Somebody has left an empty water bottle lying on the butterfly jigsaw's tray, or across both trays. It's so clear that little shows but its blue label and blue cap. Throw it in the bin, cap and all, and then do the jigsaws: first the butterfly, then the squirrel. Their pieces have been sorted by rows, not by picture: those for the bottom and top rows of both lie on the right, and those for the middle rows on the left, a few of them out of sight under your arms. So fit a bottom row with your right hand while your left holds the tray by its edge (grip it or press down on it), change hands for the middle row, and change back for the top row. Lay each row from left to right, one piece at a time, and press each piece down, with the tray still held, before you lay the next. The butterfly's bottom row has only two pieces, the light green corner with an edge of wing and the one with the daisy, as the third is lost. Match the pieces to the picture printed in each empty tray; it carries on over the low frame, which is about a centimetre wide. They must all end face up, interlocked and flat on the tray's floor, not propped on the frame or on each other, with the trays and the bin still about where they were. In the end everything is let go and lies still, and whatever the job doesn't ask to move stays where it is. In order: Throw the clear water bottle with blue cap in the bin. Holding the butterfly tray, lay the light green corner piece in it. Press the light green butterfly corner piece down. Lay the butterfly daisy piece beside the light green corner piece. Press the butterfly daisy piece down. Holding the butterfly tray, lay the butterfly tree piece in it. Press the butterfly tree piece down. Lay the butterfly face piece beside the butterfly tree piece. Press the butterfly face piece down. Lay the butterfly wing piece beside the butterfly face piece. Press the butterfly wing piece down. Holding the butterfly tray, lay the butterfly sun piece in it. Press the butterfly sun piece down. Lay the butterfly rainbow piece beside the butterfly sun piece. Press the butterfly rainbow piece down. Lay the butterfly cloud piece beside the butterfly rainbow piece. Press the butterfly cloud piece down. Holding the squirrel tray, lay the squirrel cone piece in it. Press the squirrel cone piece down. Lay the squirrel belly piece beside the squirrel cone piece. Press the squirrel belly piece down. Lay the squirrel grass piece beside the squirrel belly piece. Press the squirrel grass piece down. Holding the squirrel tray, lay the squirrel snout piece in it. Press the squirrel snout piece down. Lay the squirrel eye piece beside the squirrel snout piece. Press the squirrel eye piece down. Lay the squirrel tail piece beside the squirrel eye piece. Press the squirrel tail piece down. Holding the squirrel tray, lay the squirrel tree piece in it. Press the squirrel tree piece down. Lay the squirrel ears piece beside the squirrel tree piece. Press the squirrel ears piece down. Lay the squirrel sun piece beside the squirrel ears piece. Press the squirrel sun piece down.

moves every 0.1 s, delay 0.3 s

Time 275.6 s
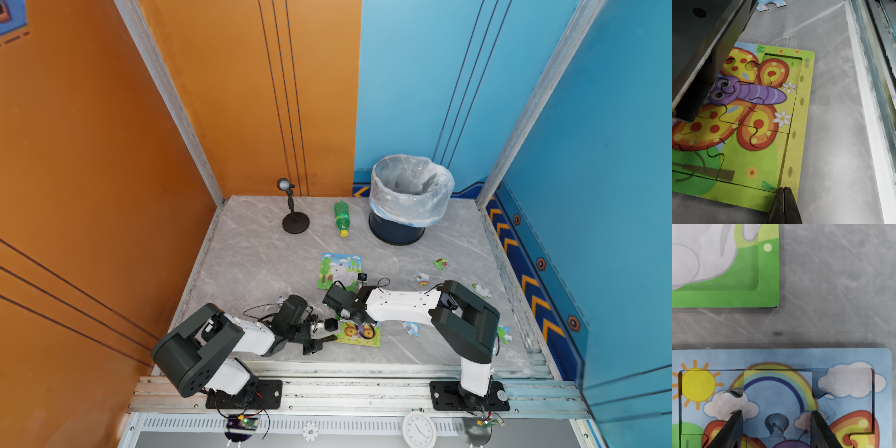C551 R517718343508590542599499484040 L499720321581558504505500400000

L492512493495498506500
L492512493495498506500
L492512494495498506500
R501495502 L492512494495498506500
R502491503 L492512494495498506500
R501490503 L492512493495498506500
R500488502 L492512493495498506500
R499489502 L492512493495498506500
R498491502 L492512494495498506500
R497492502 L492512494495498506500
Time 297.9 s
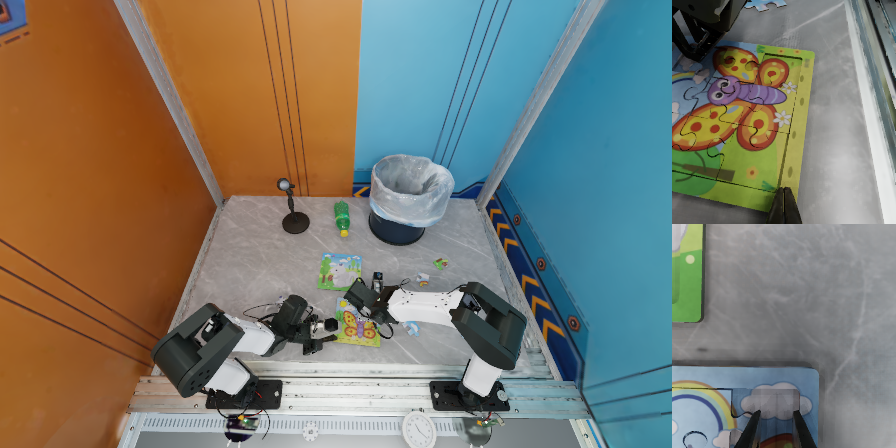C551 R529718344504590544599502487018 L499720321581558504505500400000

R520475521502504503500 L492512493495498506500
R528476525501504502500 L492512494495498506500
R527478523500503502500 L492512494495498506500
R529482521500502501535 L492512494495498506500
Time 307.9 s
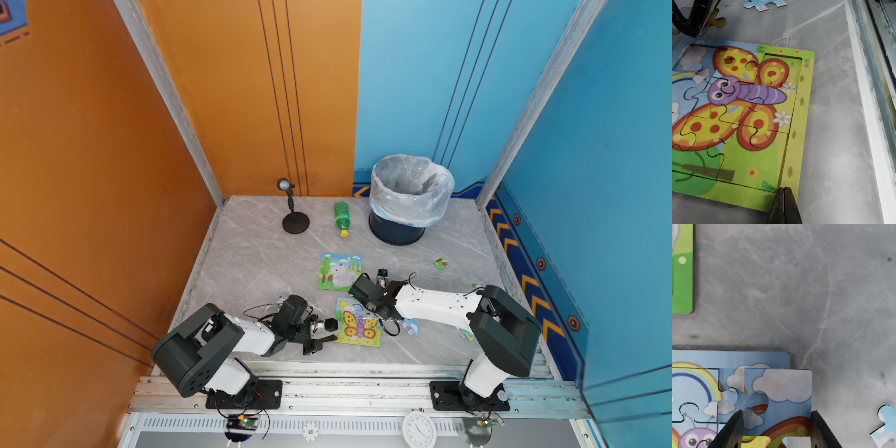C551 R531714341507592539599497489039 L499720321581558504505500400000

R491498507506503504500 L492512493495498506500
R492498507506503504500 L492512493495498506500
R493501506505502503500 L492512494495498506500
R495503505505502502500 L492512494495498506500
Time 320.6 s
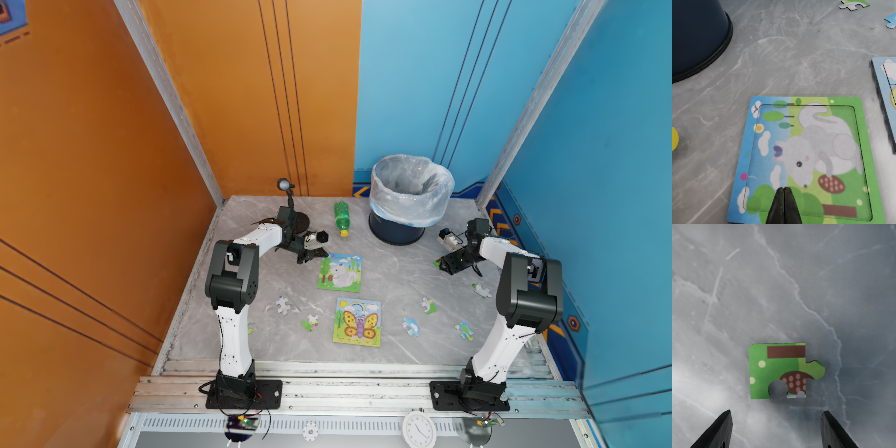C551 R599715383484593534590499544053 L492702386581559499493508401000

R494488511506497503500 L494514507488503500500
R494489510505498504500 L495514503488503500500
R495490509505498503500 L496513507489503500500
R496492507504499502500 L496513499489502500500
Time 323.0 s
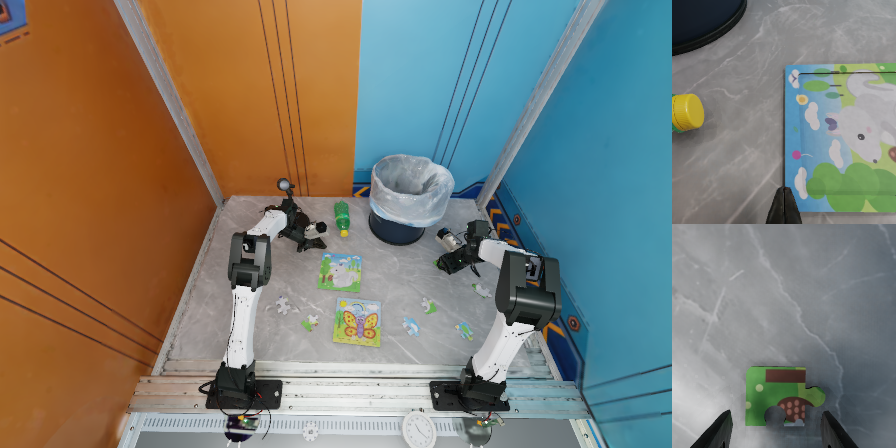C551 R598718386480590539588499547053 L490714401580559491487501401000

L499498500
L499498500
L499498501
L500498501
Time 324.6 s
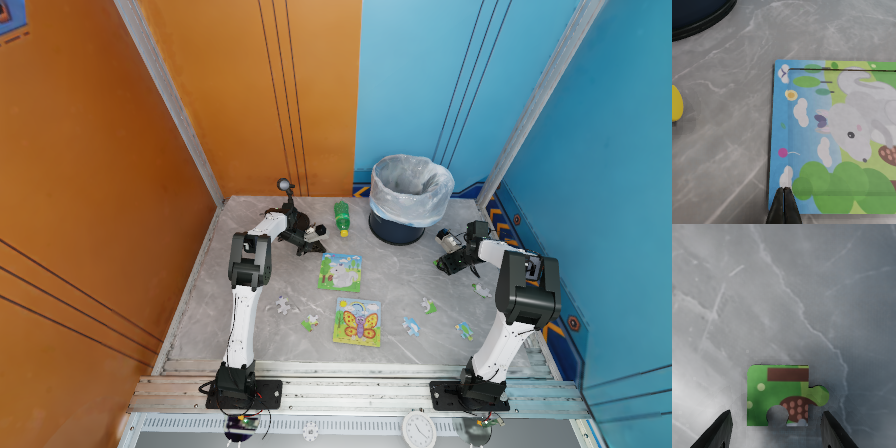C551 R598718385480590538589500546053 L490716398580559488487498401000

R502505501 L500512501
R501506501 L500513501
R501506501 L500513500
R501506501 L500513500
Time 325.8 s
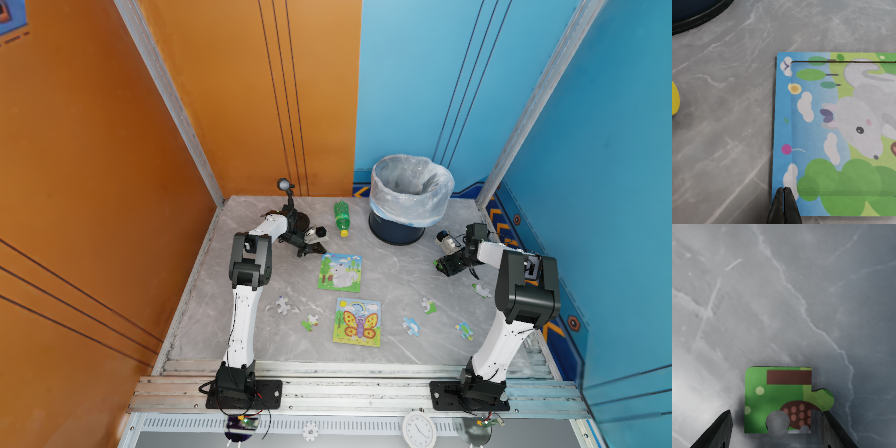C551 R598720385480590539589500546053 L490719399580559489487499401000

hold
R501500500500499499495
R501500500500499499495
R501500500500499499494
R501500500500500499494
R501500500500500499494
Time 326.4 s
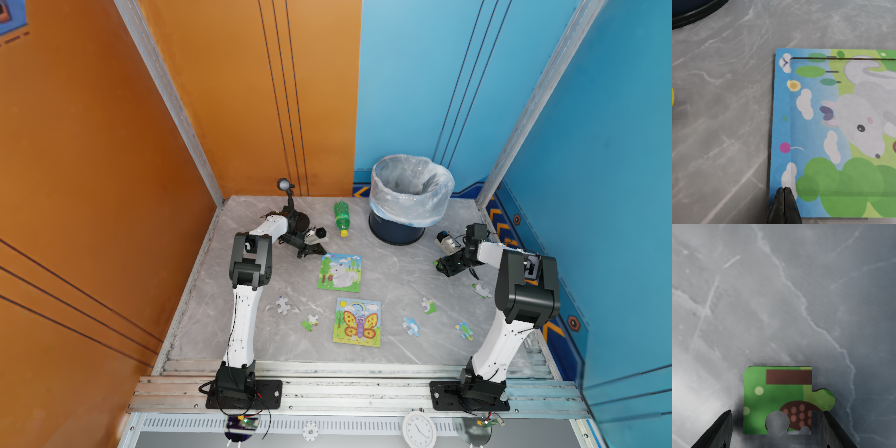C551 R598721385480590539589500546049 L490720399580558489487499401000

R501500500500500499494
R501500500500500499494
R501500500500500499494
hold
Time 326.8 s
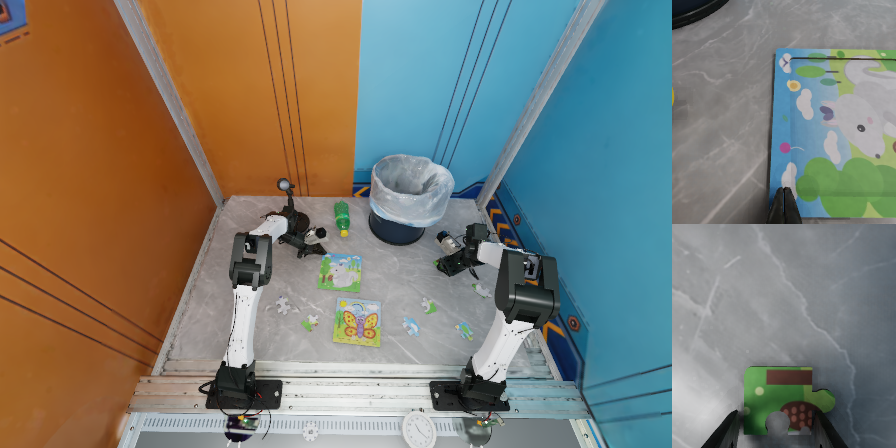C551 R598721385480590539589500546043 L490720399580558489487499401000

hold
hold
R501491500502500499507 L498505499499500502500
R501482500504500498500 L497510497498500503500
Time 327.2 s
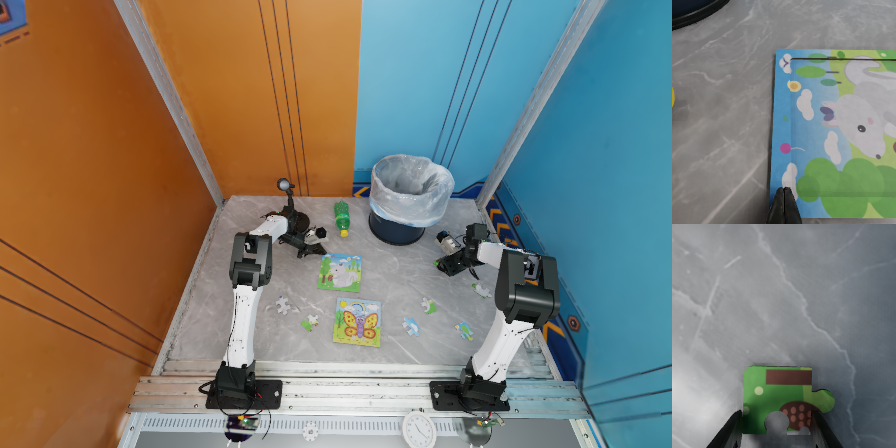C551 R598721385480590539589500546040 L490720399581558489487499401000

R501472500504500498500 L497512496497500504500
R500463500504500499500 L496515495497500505500
R488464499503497500500 L496515495497500505500
R478468499503494501500 L496515495497500505500
R465473497502491501500 L496515495497500505500
R454476495502488501500 L496514495497500505500
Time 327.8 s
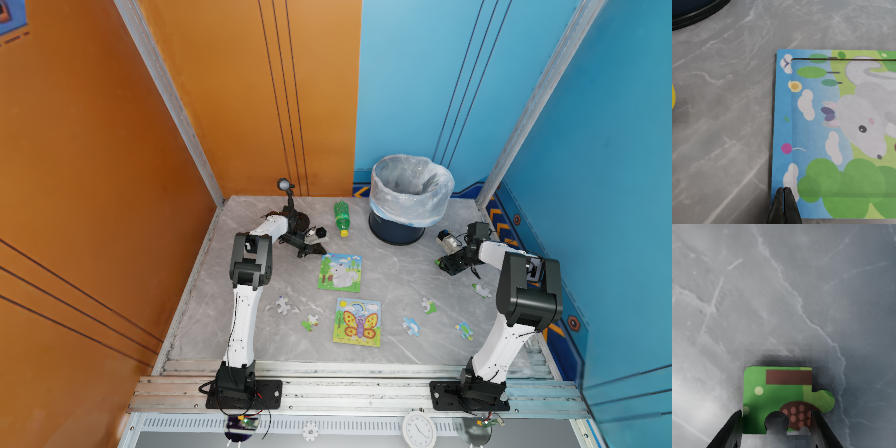C551 R598717385482590540589498546040 L490720399581558489487499401000

R454477495502488501500 L496514495497500505500
R455478495502488501500 L496515495497500505500
R456479494502489501500 L496514496497500504500
R453480493502488501500 L496514496498500504500
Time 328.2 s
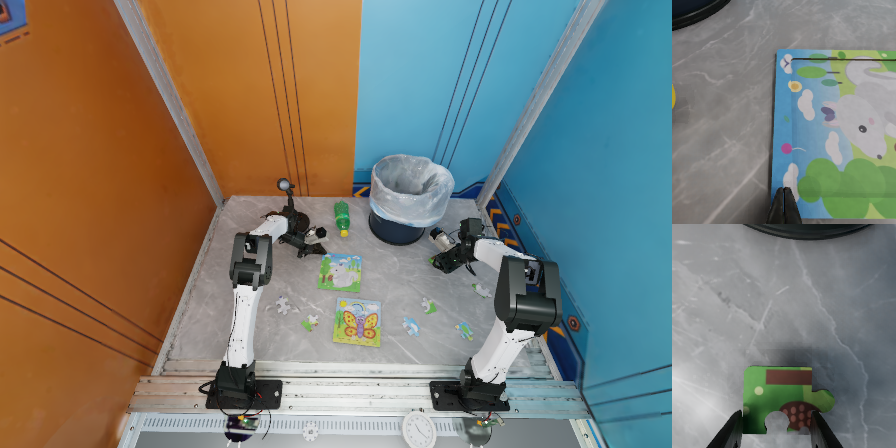C551 R587712383478590537583498555040 L490720399581558489487499401000

R464480496503491502500 L496514496498500504500
R464479497503491502500 L496514496498500504500
R461479497503491502500 L496514496497500504500
R454478496503489502500 L496514495497500504500
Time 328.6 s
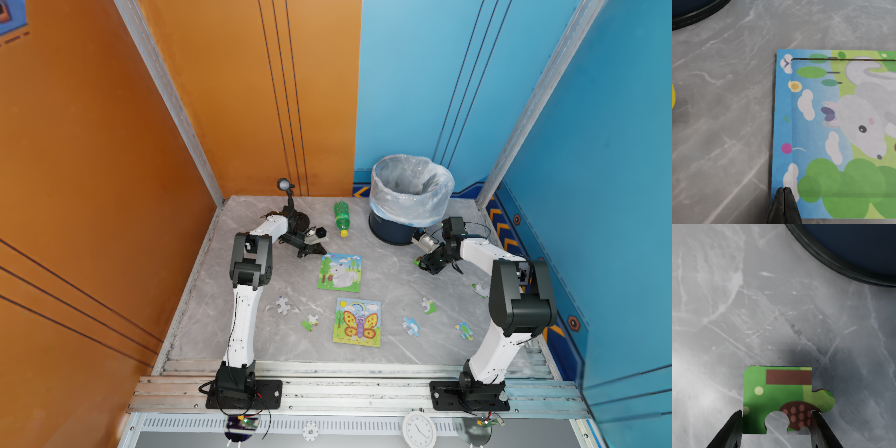C551 R574711381473591533575498566040 L490720399581558489487499401000

R460479497503491502500 L496514496498500504500
R462481497502492502500 L496514496498500504500
R461483496502492502500 L496514496498500505500
R455484495501490503500 L496514495498500505500
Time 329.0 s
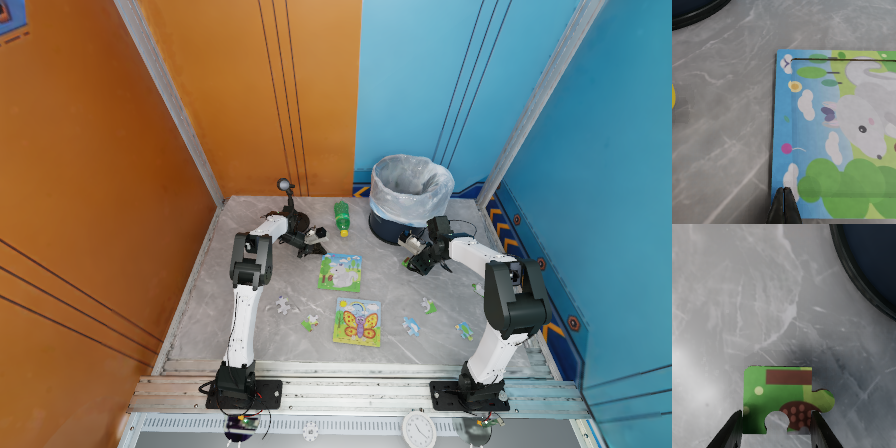C551 R564710380471591530568498573040 L490720399581558489487499401000

R462487495500492503500 L496514495498500505500
R462490495499492503500 L496514495498500505500
R460494493498492502500 L495514496498500505500
R454495492498490502500 L495514496497500505500
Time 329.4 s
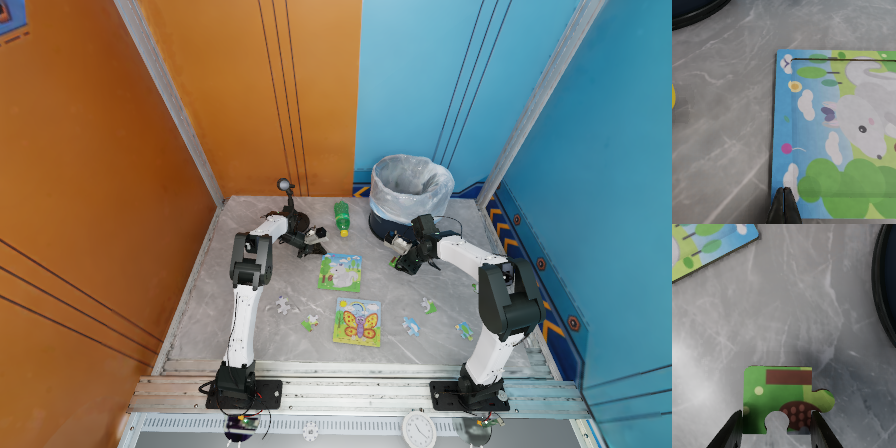C551 R551706379467590529558496581040 L490720399581558489487499401000

R460495492498492502500 L495514496498500505500
R462495492498493502500 L496514496498500504500
R461495492498492502500 L496514496498500504500
R455495492498491502500 L496514496498500505500
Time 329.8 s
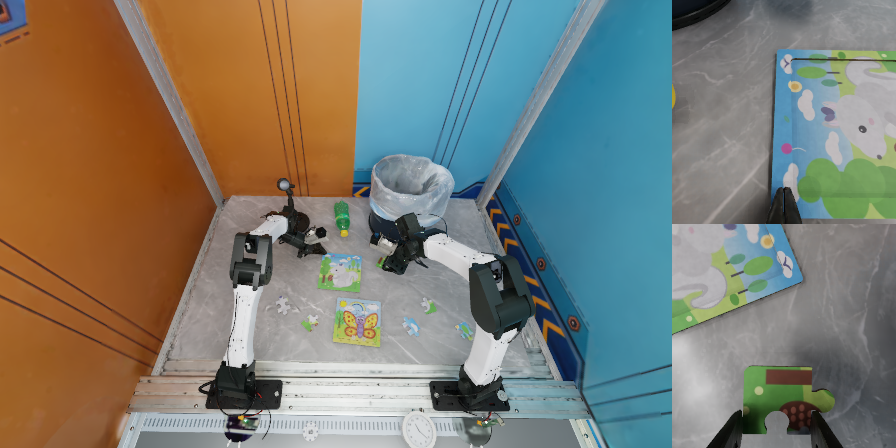C551 R539706377464590524549496587040 L490720399581558489487498401000

R462495492498492502500 L496514495498500505500
R462496491498492502500 L496514495498500505500
R461497491497492502500 L495514496498500505500
R454497491498490502500 L495514496498500504500
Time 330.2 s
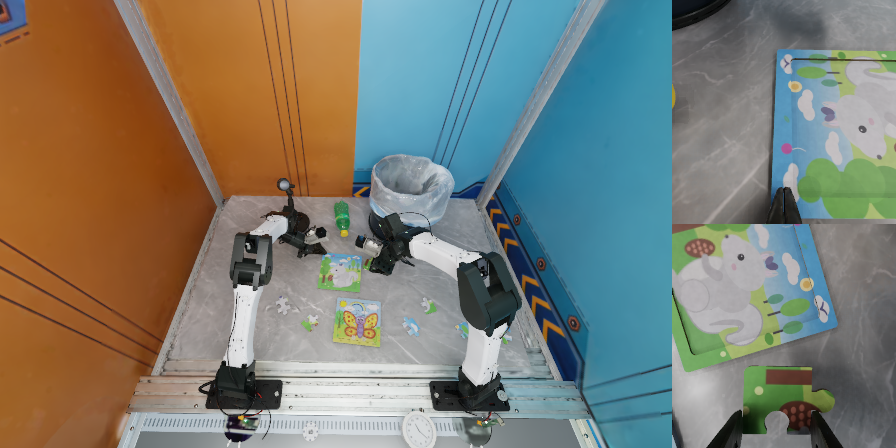C551 R527706376462590521540496592040 L490720399581558489487498401000

R461497490498491502500 L495514496498500504500
R461498488497490501500 L496514495498500505500
R461498489497490501500 L496514495498500505500
R454498490497488502500 L496514495498500505500
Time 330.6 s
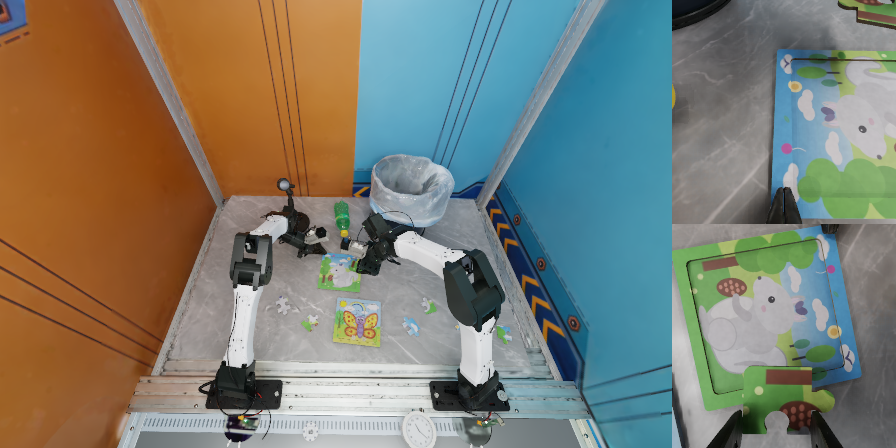C551 R516707375460590517532496595040 L490720399581558489487498401000

R463499487497490502500 L495514496498500505500
R465500485497490501500 L495514496498500505500
R468500486497491501500 L495514496498500505500
R469499489497491502500 L496514496498500504500
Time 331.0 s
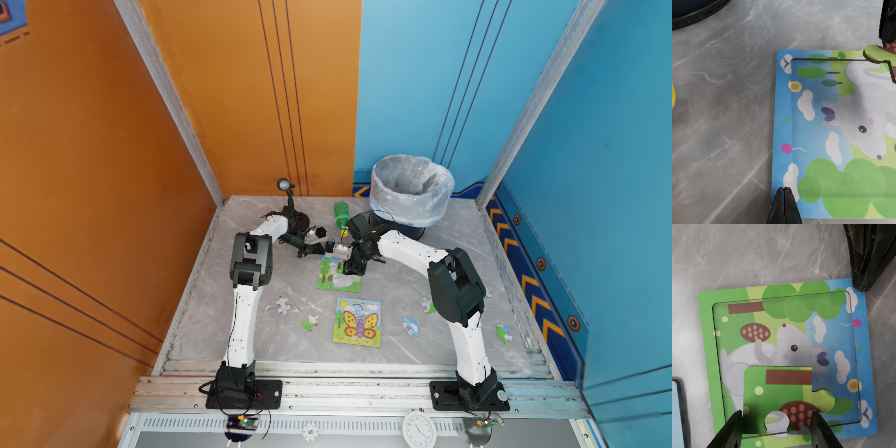C551 R504708375459590513522496597040 L490720399581558489487498401000

R478505488497493502500 L496514496498500505500
R487509488497496502500 L496514495498500505500
R492508490497497502500 L496514495498500505500
R493509491497498502500 L495514496498500504500
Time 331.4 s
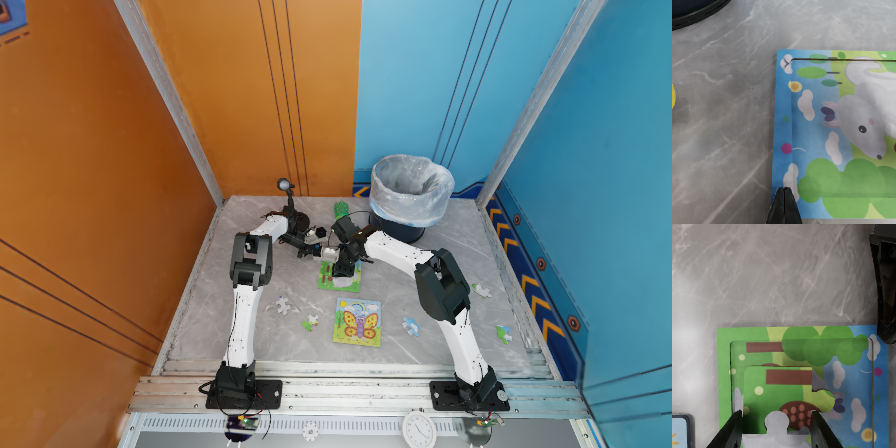C551 R497710373459591510515497599040 L490720399581558489487498401000

R492510491497498502500 L495514496498500504500
R492510491497498503500 L495514496498500505500
R492510490497498503500 L496514495498500505500
R492510490497498503500 L496514495498500505500
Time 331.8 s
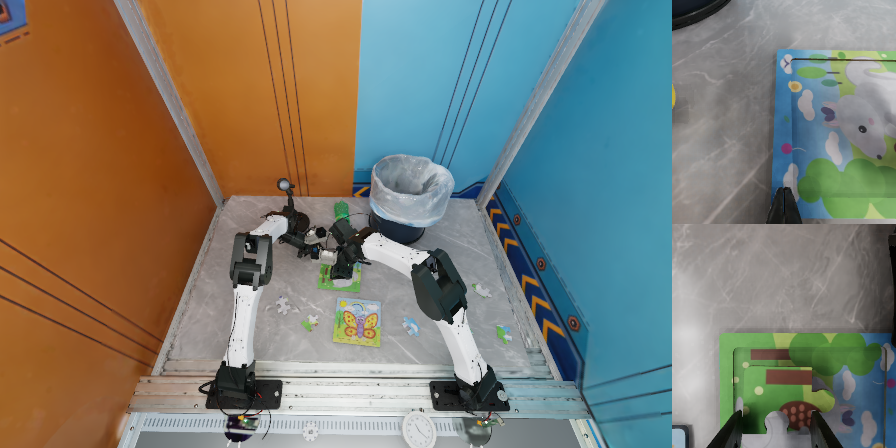C551 R497712373459591509515497599040 L490720399581558489487498401000

R491507491498498503500 L496514495498500505500
R490506491498498503500 L495514496498500505500
R490506491497498503500 L495514496498500505500
R491505491497498503500 L495514496498500504500
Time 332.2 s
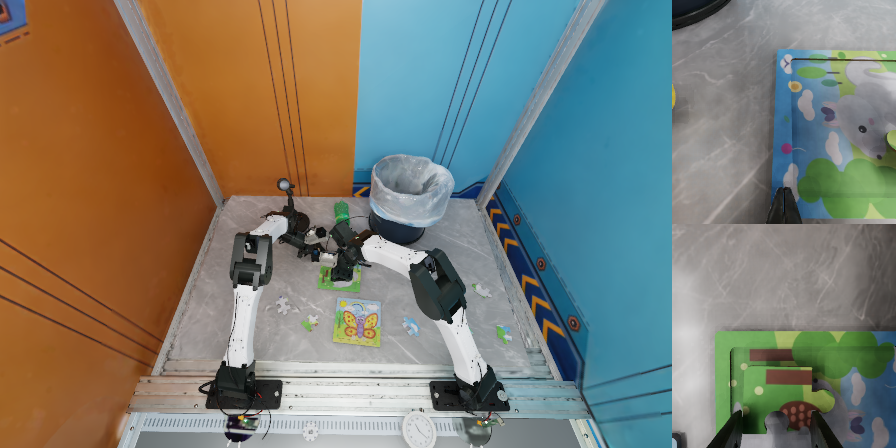C551 R497715373460591509515497599040 L490720399581558489487498401000

R492504491497498502500 L496514495498500505500
R493502490497498502500 L496514495498500505500
R493501490497498502500 L496514495498500505500
R493501491497498502500 L495514496498500505500
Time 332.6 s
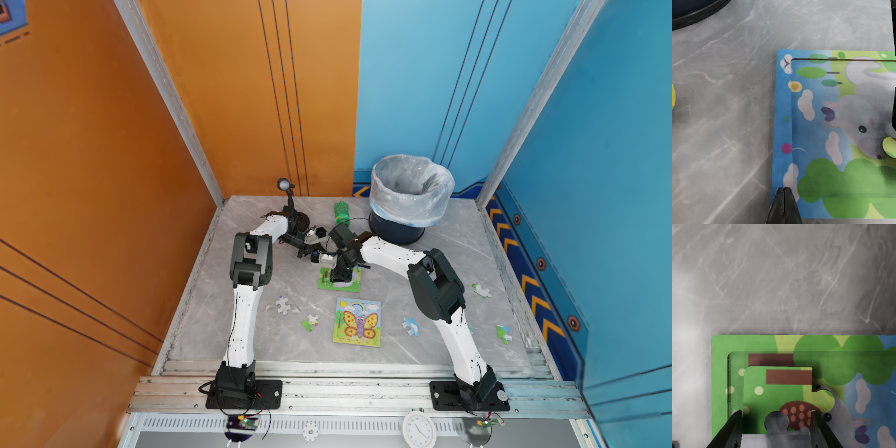C551 R496717373459591509515497599040 L490720399581558489487498401000

R493501491497498502500 L495514496498500505500
R494501492497499502500 L495514495498500505500
R496501494 L496514496498500505500
R498500497 L496514495498500505500
L496514495498500505500
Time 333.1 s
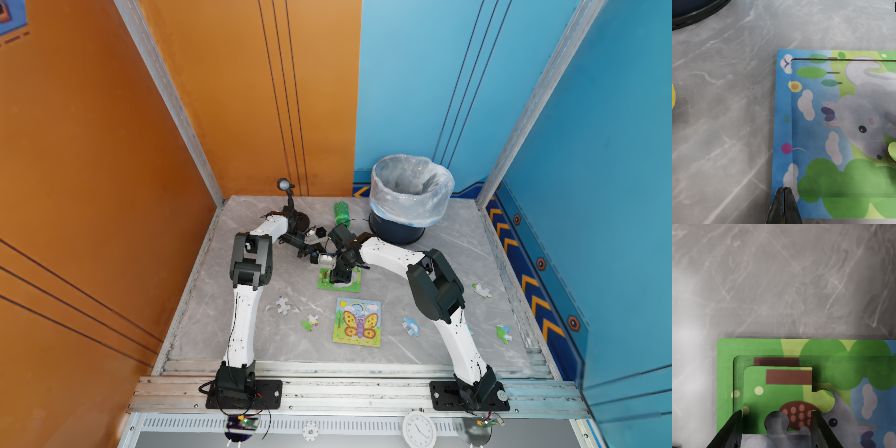C551 R495717371458591507513498599040 L490720399581558489487498401000

L495514496498500505500
L495514496498500504500
L495514496498500505500
R500501500 L496514496498500505500
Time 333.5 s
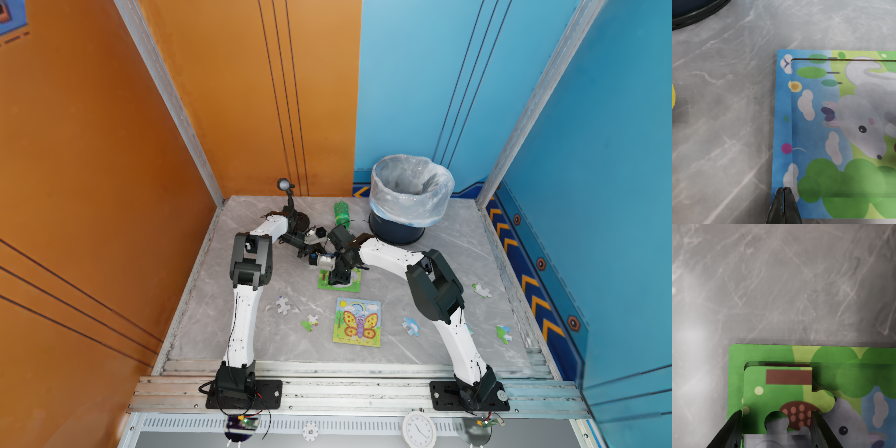C551 R494717370457590506513499599040 L490720399581558489487498401000

R500503499 L496514495498500505500
R500503499 L495514495498500505500
R500504499 L495514496498500505500
R500503499 L495514496498500505500
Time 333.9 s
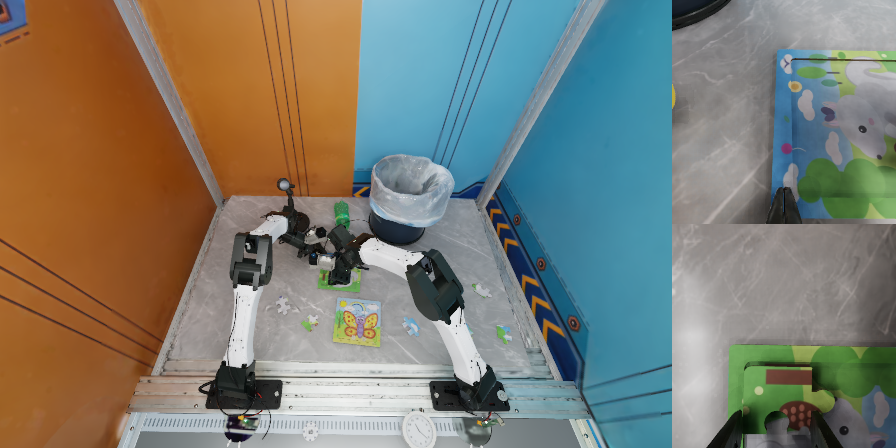C551 R494717370457590506513500599040 L490720399581558489487498401000

R499503500 L496514495498500504500
R499503500 L496514495498500505500
L496514495498500505500
L496514495498500504500
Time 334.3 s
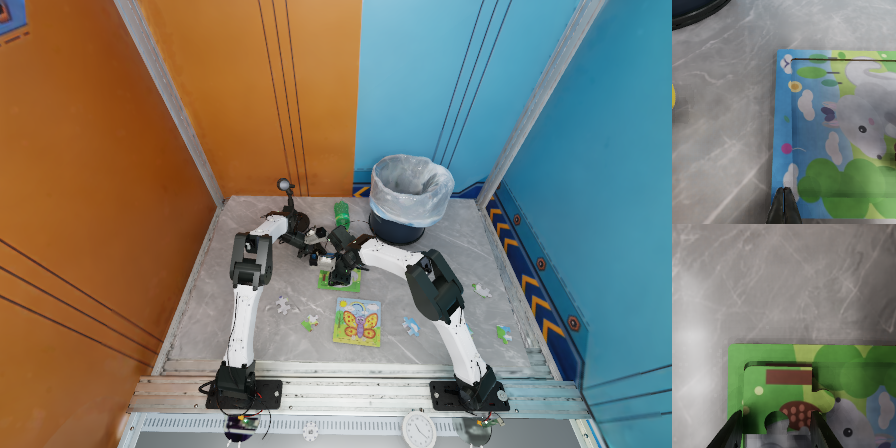C551 R495718370457590506514500599040 L490720399581558489487498401000

R500501500 L495514496498500505500
R500501499 L495514496498500505500
L496514495498500505500
L496514496498500505500
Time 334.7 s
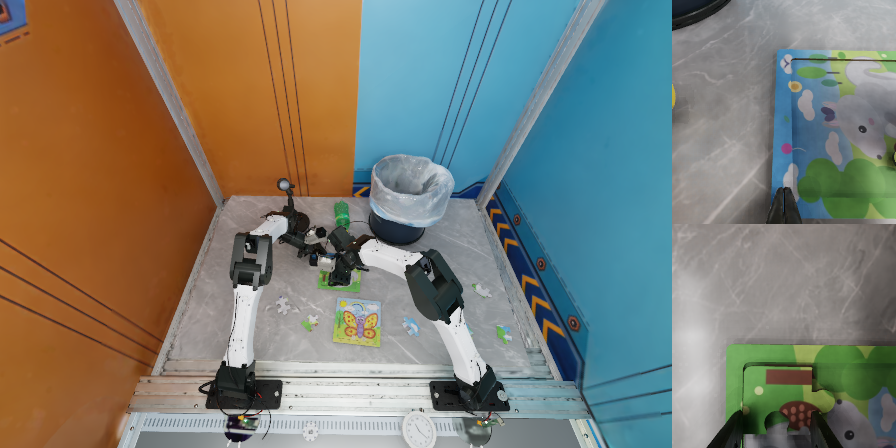C551 R494718370457590506514500599040 L490720399581558489487498401000

L496514495498500505500
L495514496498500504500
L495514496498500505500
L495514496498500505500
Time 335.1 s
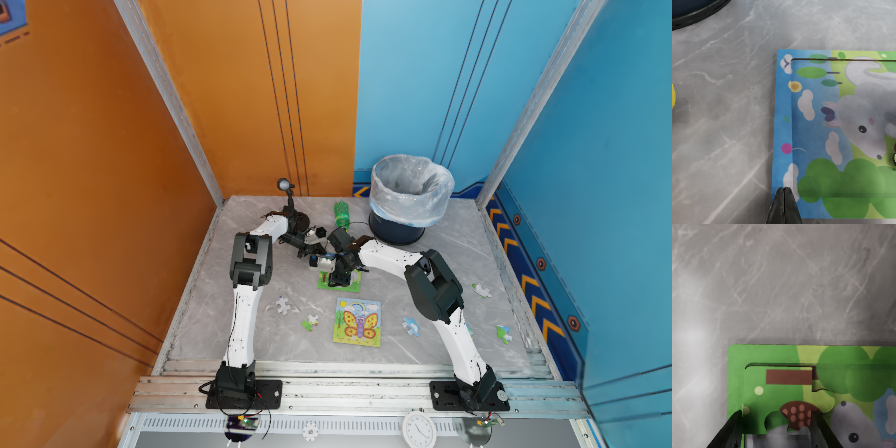C551 R494719370457590506513500599040 L490720399581558489487498401000

L496514495498500505500
L496514496498500505500
L495514495498500505500
L495514496498500505500
L495514496498500504500
L496514495498500505500
R500494501 L496514495498500505500
R500490501 L496514495498500505500
R500489501 L495514496498500505500
R500487501 L495514496498500505500
R500489501 L495514495498500505500
R499490502 L496514495498500505500
R499491502 L496514495498500505500
R499492502 L496514495498500505500
R499493502 L495514496498500505500
R499494502 L495514496498500504500
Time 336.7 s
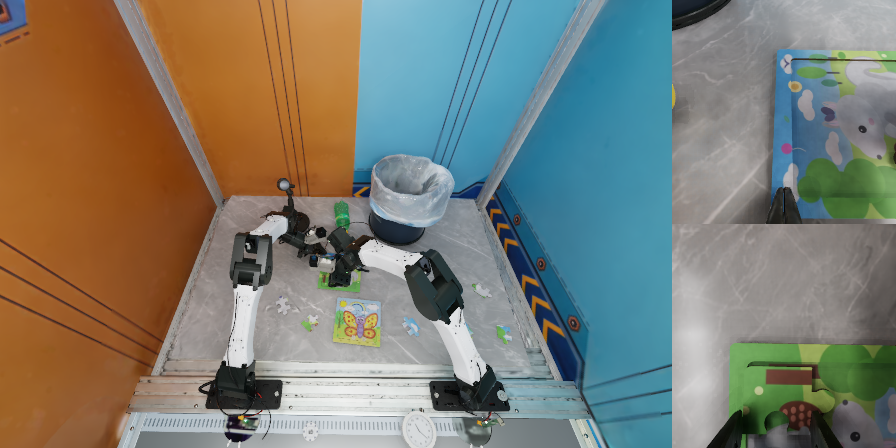C551 R494719370458590506514500599040 L490720399581558489487498401000

R499495502 L495514496498500505500
R499495502 L496514495498500505500
R499496502 L496514495498500505500
R499497502 L495514496498500505500
R499497502 L495514496498500505500
R499497502 L495514496498500505500
R499498502 L496514496498500505500
R499498502 L495514496498500505500
R499498502 L495514496498500505500
R499498502 L495514496498500505500
R499498502 L496514495498500505500
R499498502 L496514495498500505500
R499498502 L495514496498500505500
R499498502 L495514496498500505500
R499498502 L495514495498500505500
R499498502 L496514496498500505500
R499498502 L496514495498500505500
L495514496498500505500
L495514496498500505500
L495514496498500505500
L496514496498500505500
L496514496498500505500
R501501500500499500514 L495514496498500505500
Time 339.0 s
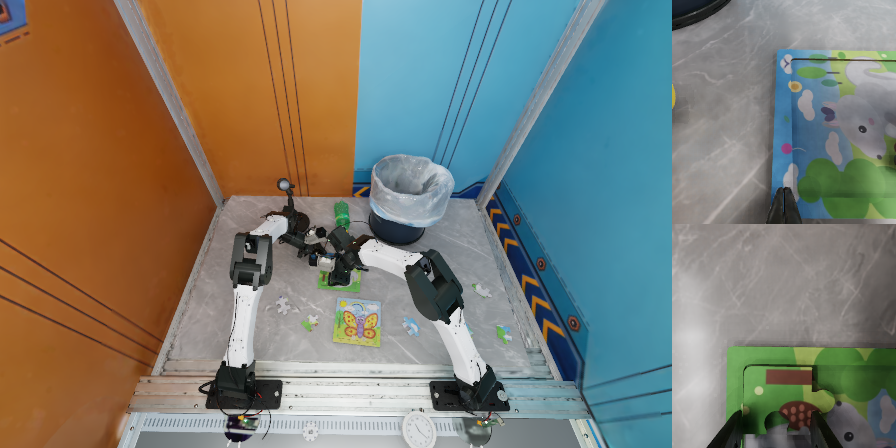C551 R494718370457590506513500599040 L490720399581558489487498401000

R501501499500499500506 L495514496498500505500
L495514496498500505500
L496514496498500505500
L495514496498500505500
L495514496498500505500
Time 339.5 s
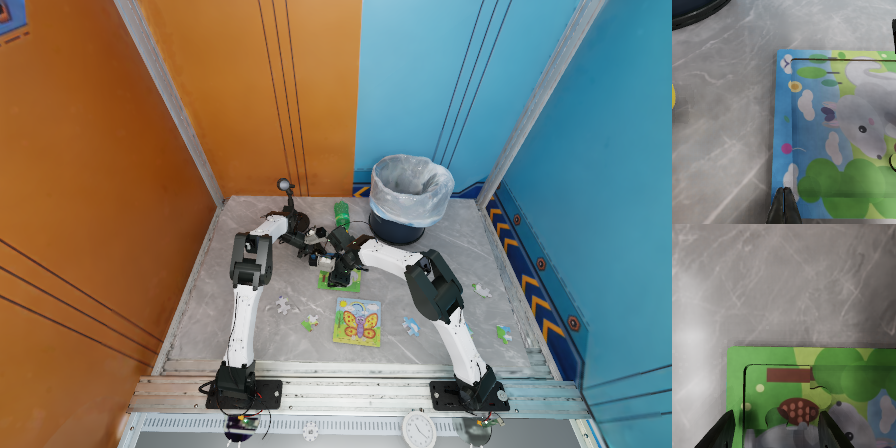C551 R494718370457590506513500599047 L490720399581558489487498401000

L495514496498500505500
R500493499499500498500 L496514495498500505500
R500484499499500497500 L496514496498500505500
R495481500499500495500 L496514495498500505500
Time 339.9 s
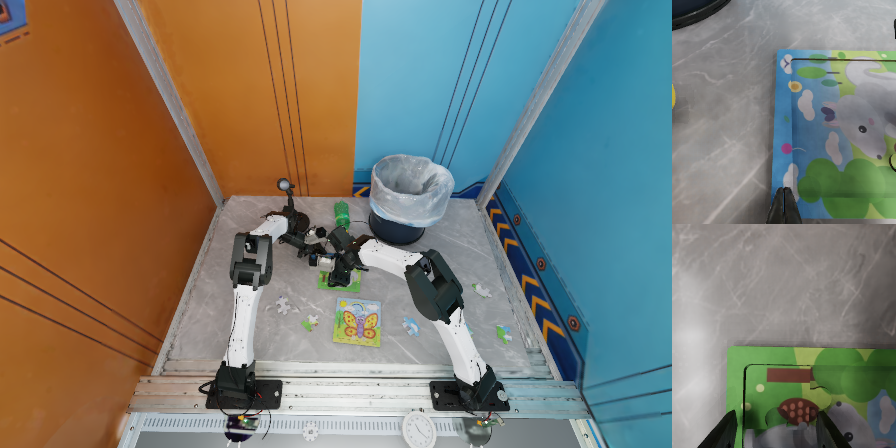C551 R494718370457590506513499599047 L490720399581558489487498401000

R491483500499500492500 L495514496498500505500
R489495497498500489500 L495514496498500505500
R491507493496501487500 L495514496498500505500
R500519490494502488495 L495514496498500505500
